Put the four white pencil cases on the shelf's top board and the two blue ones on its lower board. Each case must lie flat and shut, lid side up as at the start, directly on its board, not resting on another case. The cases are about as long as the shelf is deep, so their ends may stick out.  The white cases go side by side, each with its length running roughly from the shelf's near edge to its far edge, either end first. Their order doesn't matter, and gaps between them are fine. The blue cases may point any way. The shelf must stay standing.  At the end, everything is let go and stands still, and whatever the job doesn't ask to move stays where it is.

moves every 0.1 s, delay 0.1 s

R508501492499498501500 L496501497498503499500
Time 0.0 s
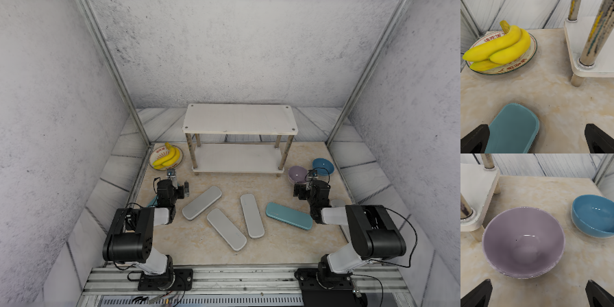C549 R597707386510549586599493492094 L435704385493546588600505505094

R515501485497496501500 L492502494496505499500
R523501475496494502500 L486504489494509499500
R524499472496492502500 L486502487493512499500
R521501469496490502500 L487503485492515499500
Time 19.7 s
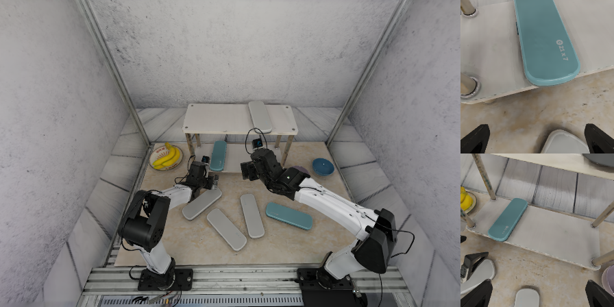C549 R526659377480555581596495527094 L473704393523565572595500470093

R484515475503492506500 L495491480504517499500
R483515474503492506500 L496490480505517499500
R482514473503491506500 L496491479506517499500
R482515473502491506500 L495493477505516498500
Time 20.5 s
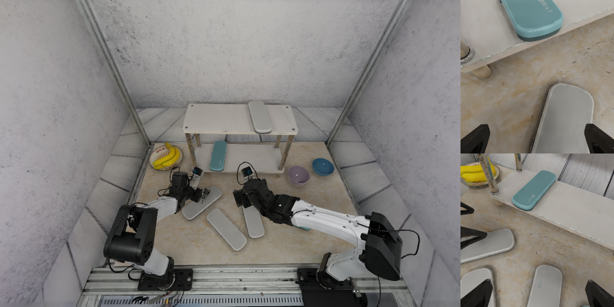C549 R517680360468558575590494543094 L465708379539566565587498450093

R483516473502491507500 L496493479506515498500
R483516473501491507500 L498493480506514498500
R483517472501491507500 L499494479506514498500
R482519473501491507500 L499497478505513498500
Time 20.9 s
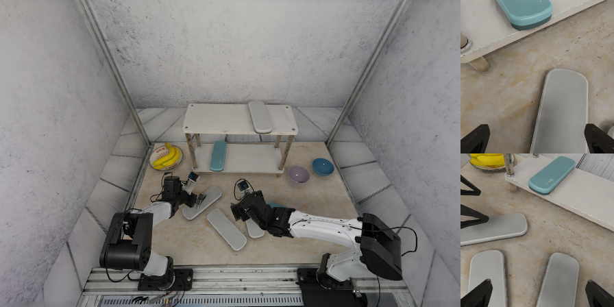C549 R513689351462558572586495550094 L462708373545563563582498443093

R482522472500490506500 L499497479504512498500
R483524473500490505500 L500497480504512497500
R483525473500491504500 L500497480504511497500
R484523474500491504500 L501497480504511497500
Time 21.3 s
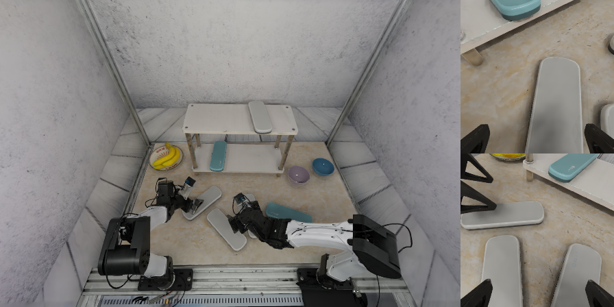C549 R510698343455558568581496558094 L459710368550562560578498437093

R485521476499492504500 L501497480504510497500
R490511485500494505500 L503495485504509498500
R491509486500495505500 L503495486504508498500
R492508486500495504500 L504495487504508497500
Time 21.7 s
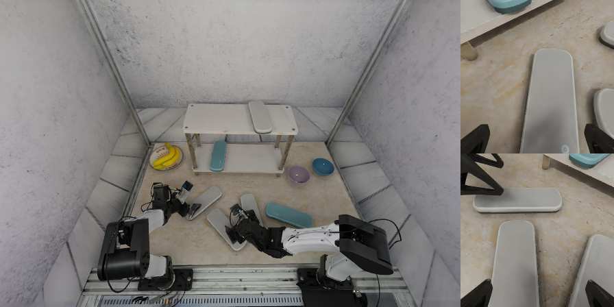C549 R507704337451558565578496562094 L458710365554561559574499433093

R492509486499495503500 L503496488503507497500
R494509487499495503500 L503496488503506497500
R495508489499496503500 L503496489503506497500
R496508489499496503500 L503496488503506497500
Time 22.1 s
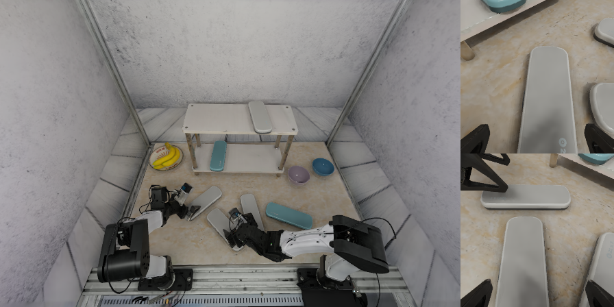C549 R505707334448558563576497565094 L458711363556560558573499431093

R496507489499496502500 L503495490503505498500
R496506490499496502500 L504495490503505498500
R496507490499496502500 L504495490502505497500
R497508489499496502500 L503496490502505497500
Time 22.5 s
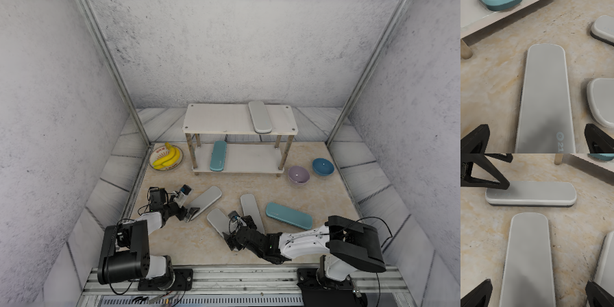C549 R504709333447558562575497566094 L457711361557559558572499430093

R498507490499496502500 L503496490502505497500
R498504492499496502500 L504496491502505497500
R498501494499497502500 L505495492502505497500
R499501494499497502500 L505495493502504498500
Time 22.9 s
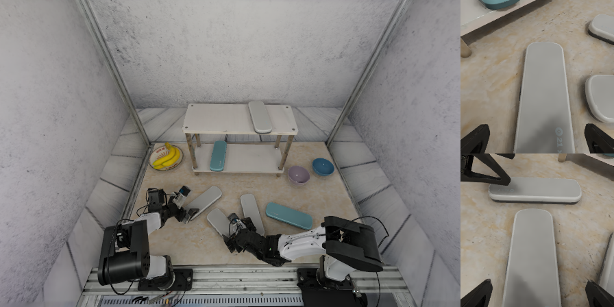C549 R504710331446557561574497567094 L457712360558559557571499429093

R499502495499497501500 L505495494502504498500
R499502495499497501500 L505495494502503498500
R499501495 L504496495501503498500
R499500496 L503497497
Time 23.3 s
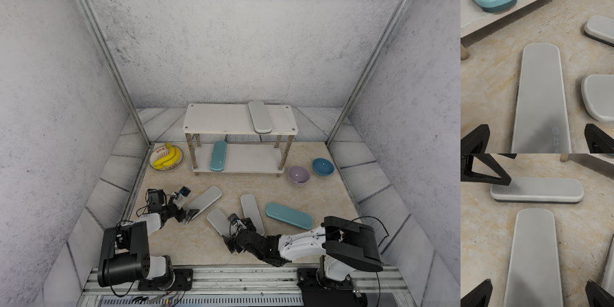C549 R504711331445558560573499568094 L458711359559557556569499428093

R500499498 L502499498
hold
hold
R500498501
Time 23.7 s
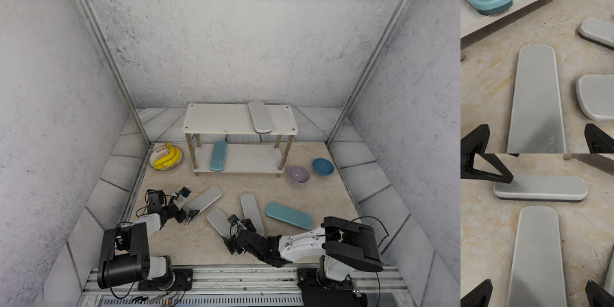C549 R503711330444558559572499569094 L458710358561557556568499427093

R500498501
R500498501
R500498501
R500498501
R500498501
R500498501
R500498501
R500498501
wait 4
R501507498 L500507501
R502514496500502500500 L500515501
R502522496 L500523501
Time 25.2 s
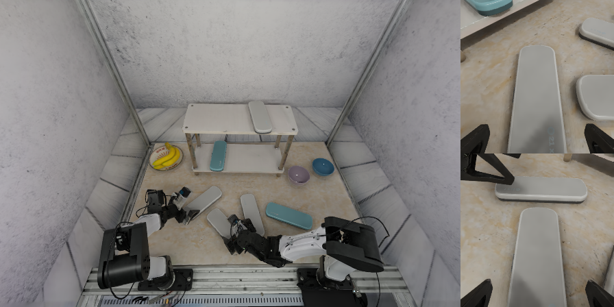C549 R503711330443557559572500570094 L458711359561556556568499427093

R502529497 L500528501
R503530499 L500524503
R502526501 L499520505504500501500
R500518501 L499514506504500501500
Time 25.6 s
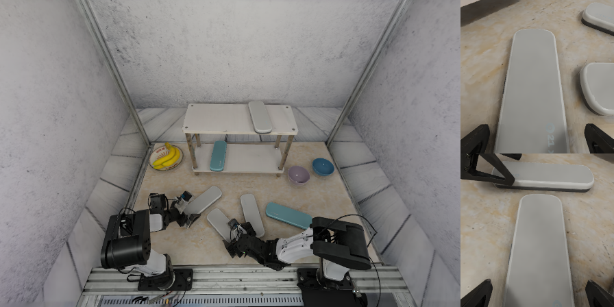C549 R504719328444558559572498570094 L458720357561558554568496427093

R500513501 L499510505504500501500
R500509501500502502490 L499505505503500501489
R501507501500502501490 L499503503502500500489
R503508500500502500494 L500503501501500500494
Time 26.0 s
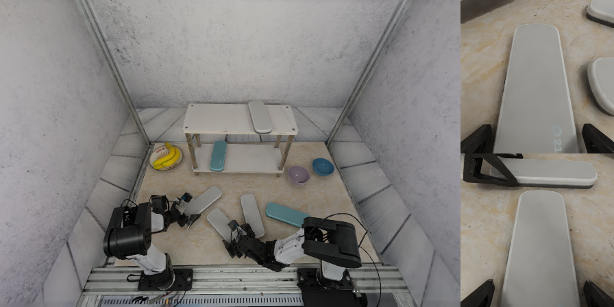C549 R503720329443557559572499570084 L458722359561557556568499427083

R504509500 L500503500
R504510500499502498500 L500504500
R504510500499502498500 L500504499
R504508500499502498460 L500504499499500500460
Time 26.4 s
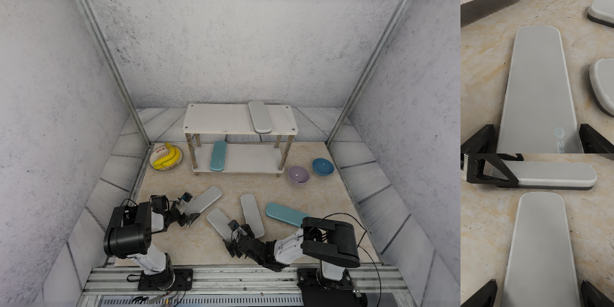C549 R503721329443557560572499569084 L458722359561557556568499427083

R502505500499502499460 L500502499500500500460
R502502500500501499460 L500501499500500500460
R502502500500500499460 L500501499500500500460
R501503500500500499460 L500501499500500500460
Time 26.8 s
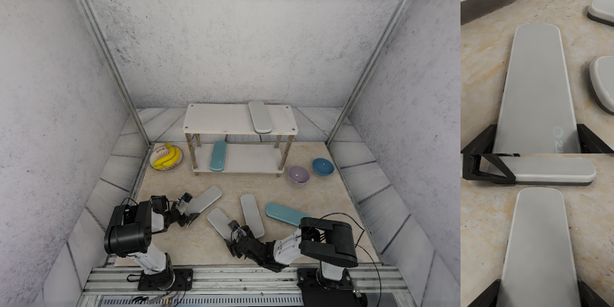C549 R504722329444557560573500568074 L458722359561556556568499427075

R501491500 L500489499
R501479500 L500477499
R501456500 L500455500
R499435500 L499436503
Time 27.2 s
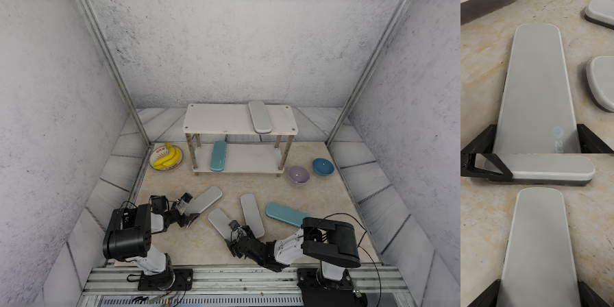C549 R506720328446559560573498568074 L458718358561556556568499427075

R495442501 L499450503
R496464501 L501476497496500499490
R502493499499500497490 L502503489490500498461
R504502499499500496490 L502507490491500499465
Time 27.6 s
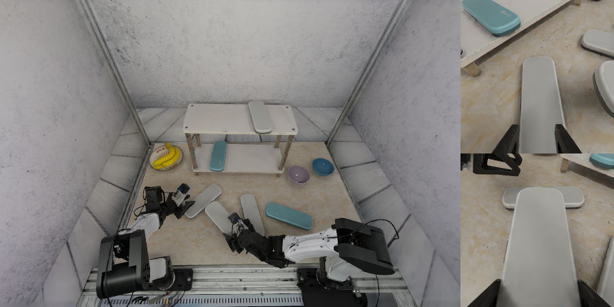C549 R504706329444557561573499568074 L458705360561555558568502427013

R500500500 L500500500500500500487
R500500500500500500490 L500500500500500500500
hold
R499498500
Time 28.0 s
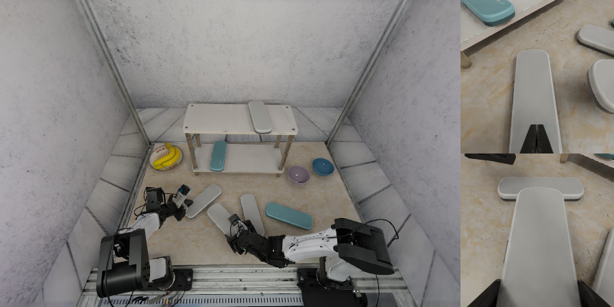C549 R505708329446559560573498568074 L458706359561556556568499427000

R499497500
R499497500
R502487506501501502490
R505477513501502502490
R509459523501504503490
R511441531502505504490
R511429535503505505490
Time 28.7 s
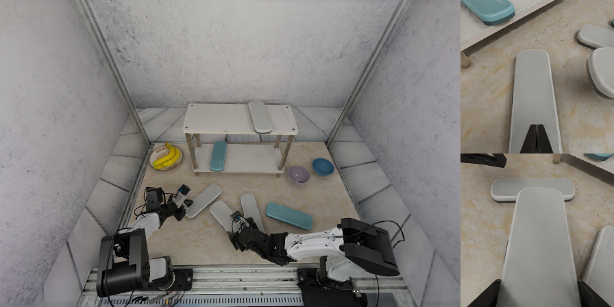C549 R508701334449558563577498564074 L458706359561556556568499427000

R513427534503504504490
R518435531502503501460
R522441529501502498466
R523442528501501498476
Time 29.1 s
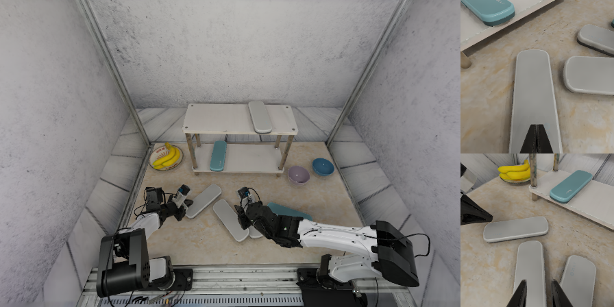C549 R512677347451551571583502556004 L458706359561556556568500427000

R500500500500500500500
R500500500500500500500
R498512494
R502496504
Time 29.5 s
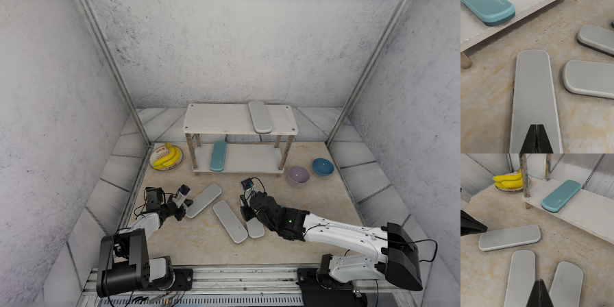C549 R513675349453552571583500555000 L458706359561556556568500427000

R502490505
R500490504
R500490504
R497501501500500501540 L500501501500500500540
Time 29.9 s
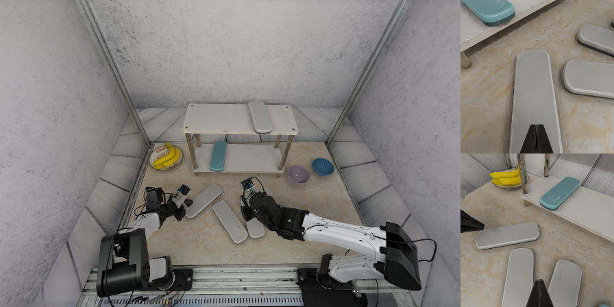C549 R514675349453552572584500554000 L458706359561556556568500427000

R493512497499500500540 L500502501500499500540
R489527493497499499540 L500503502500499500540
R487539491496499498540 L501505501499498500540
R487547489496499497540 L501507501498498500540
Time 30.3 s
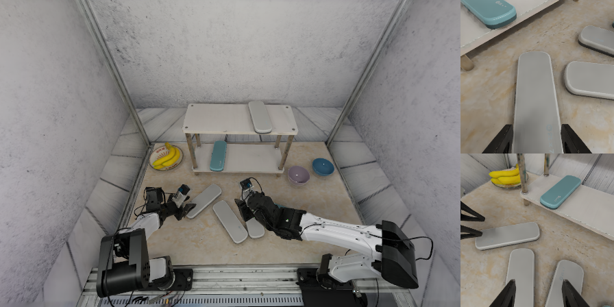C549 R512680349454554571584501555066 L458705360561555558568502427066

R488548488496499497528 L500509500497498500528
R489542490497500498512 L501509501498498500512
R490537491 L501510500497498500500
R493523494 L501509500497498500500
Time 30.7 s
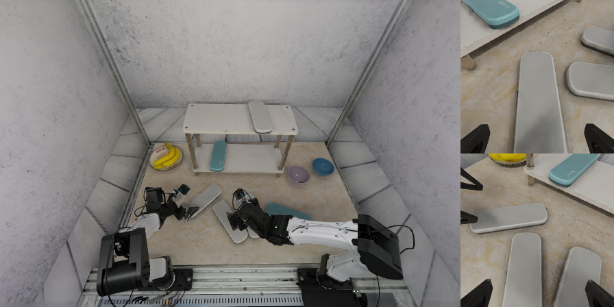C549 R509694345456559567583499556094 L458706360560555559569501428093

R494521494499500501500 L501509500497498500500
R494519495 L502509500497498500500
R496519495 L502509499497499500500
R498522494498500499500 L502509500497499500500
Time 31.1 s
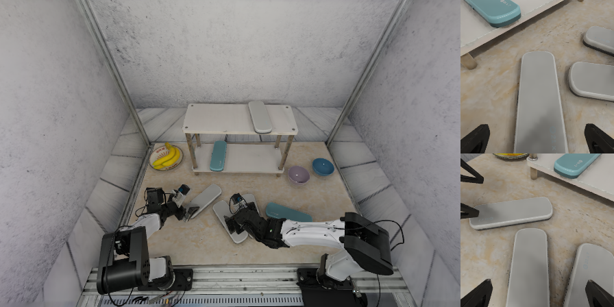C549 R506699344455559567583500556094 L458707361559555559570501429093

R498519494 L501508500497498500500
R498517495 L501509500497498500500
R499515494 L501508499
R500515495499500499500 L501509499
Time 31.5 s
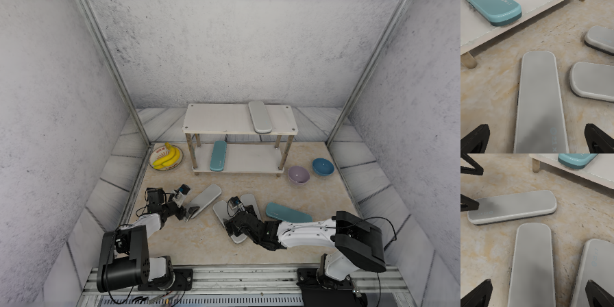C549 R505703343455560566583501556094 L458707361559555560571501429093

R500515495 L502509499
R500516495 L502509499497499500500
R500516494499500498500 L502509499497499501500
R502513495 L501508499497499501500
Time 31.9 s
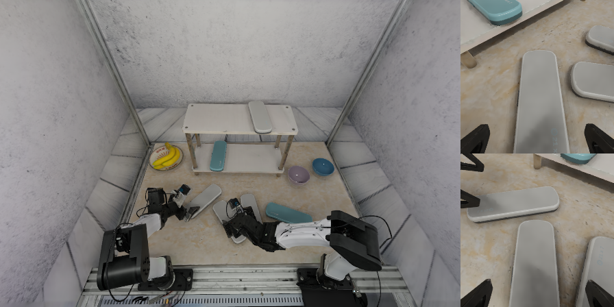C549 R505705342455561566583501556094 L458708362559555560571501430093

R502510496 L501508498
R503508497 L501508498497499500500
R503508497 L501507498
R503508497 L501506498
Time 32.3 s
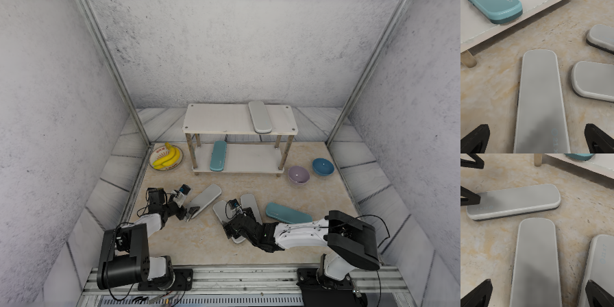C549 R504706342455561565583501556094 L458709361558555559571500430093

R503508497 L501503499
R503508497
R502505498
R501502499
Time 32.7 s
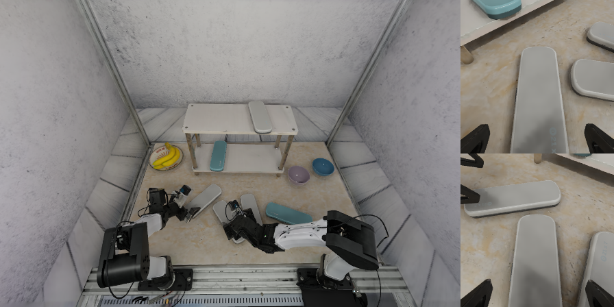C549 R505708341456562565583500556094 L458710361558556559572500430093

hold
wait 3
R496502497499500499500 L501508499
R491503494 L502516499
R491510495499500498500 L502523499
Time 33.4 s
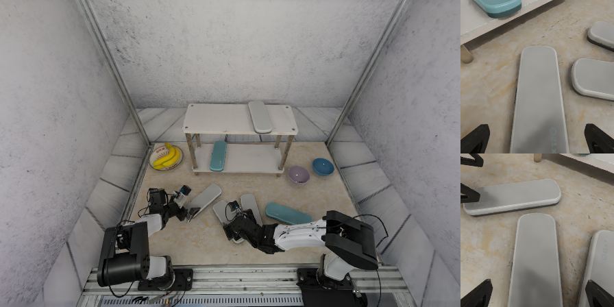C549 R505709340456562565583500556094 L458712360558557558572499430093

R493514499 L501523502
R495518503 L499518506503500501500
R495520504 L499514508505500501500
R496521503 L499508508505501501500
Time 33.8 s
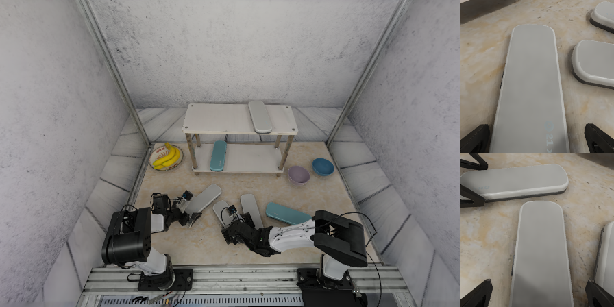C549 R504716339458564564583498556094 L459722359558559556571496430093

R498522502 L499505507505501501500
R497514503 L499500506505501501500
R496508503502500503500 L499498505504500501500
R495501503502500503490 L499497503503500500489
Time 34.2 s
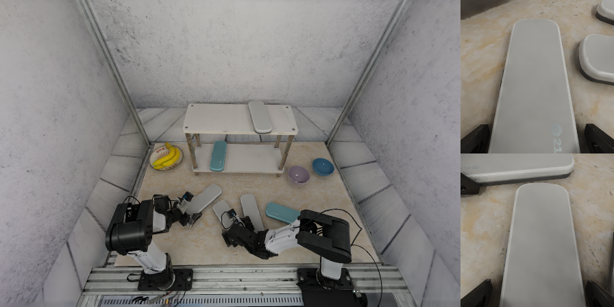C549 R504723339458564564583498556094 L459723360558557558572498430093

R498500502501500501490 L499498502502500500489
R499500501500500500494 L500499501501501500494
hold
hold
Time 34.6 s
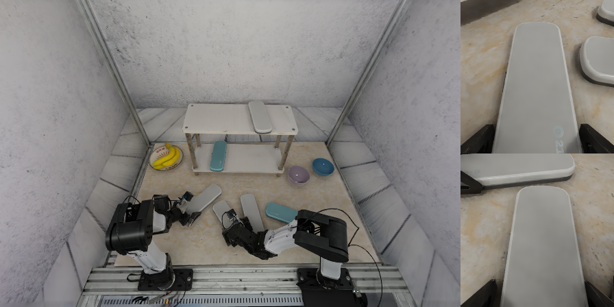C549 R503723340458563565583499556084 L459723361558557558572499430083

hold
R499499501500500500460 L500499500501500500460
R499499501500500500460 L500499500501501500460
R499499501500500500460 L500499500501501500460
R499499501500500500460 L500499500500501500460
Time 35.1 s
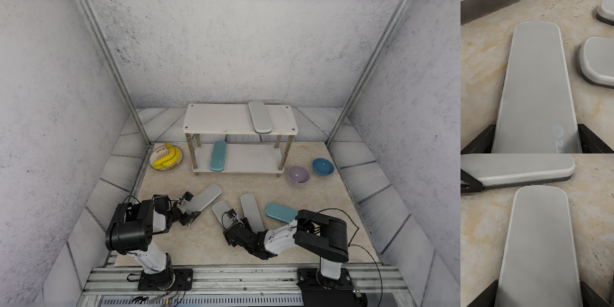C549 R503723340458563565583499556075 L459723361558557558571499430075

R499499501500500500460 L501499500500500500460
R499487501 L501487500
R499475501 L501475500
R499453500 L499453501
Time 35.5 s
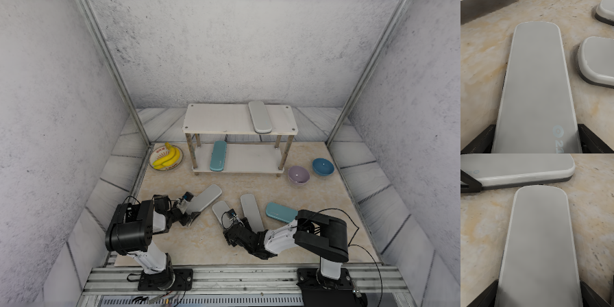C549 R504723340459564565583498556075 L459721360558557558571499430075

R498433500 L499437503
R497443501 L500454501
R500466500 L501480495495500499490
R506494498499500497490 L502506490491500498490
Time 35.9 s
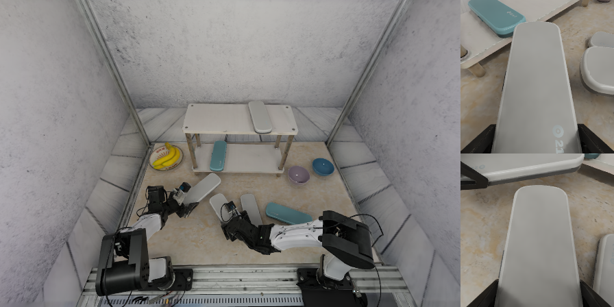C549 R501704341455561566583501556075 L458703363557553562571505430075

R507505497499500495490 L502508491492500498490
R504501499 L501502497496500499490
R502498500
R501497501 L500497501
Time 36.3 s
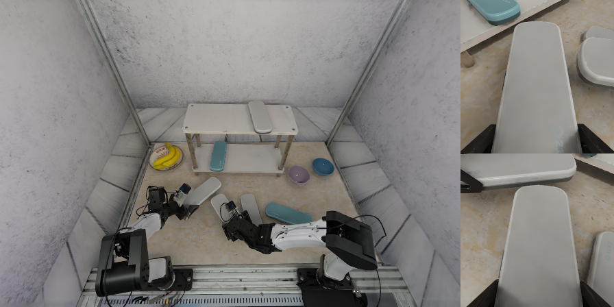C549 R503707340458564565583498556075 L459707360558557558571498430075

R500496501 L500496503
R499496501 L500495504
R499496501 L500495504
R499496501 L500497502
